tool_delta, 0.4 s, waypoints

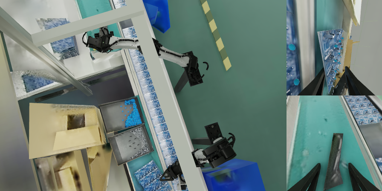R -235 1688 658, -7 68 73, 99 -3 12, 67. L 110 1660 -201, -77 37 -52, -31 -93 -21, 46. Camera 1706, 0 99 16, 100 0 0

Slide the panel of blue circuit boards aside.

R498501506498502501499 L500502505501499500501
